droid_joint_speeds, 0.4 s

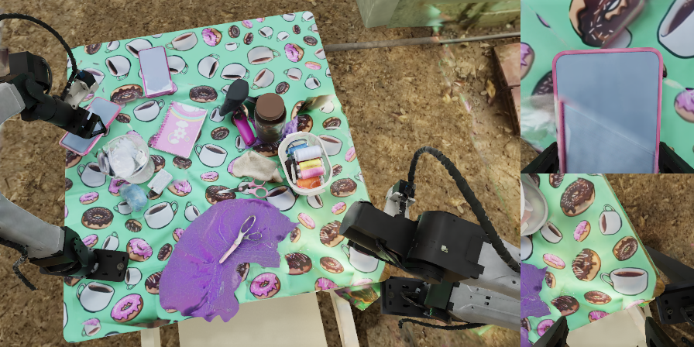R joints 69 67 59 -75 11 86, 100 -228 139, 22 3 -97, -28 -95 -10, 67. L joints 17 100 63 -41 11 36, 344 467 39, 26 -13 -96, -36 -93 3, 82. Camera -17 -24 810, 33 4 -94, 10 -99 -1

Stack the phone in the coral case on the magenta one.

[0.00, 0.00, 0.00, 0.00, 0.00, 0.00, 0.28, -0.28, 0.26, 0.35, 0.00, -0.19, -0.61, 0.19]
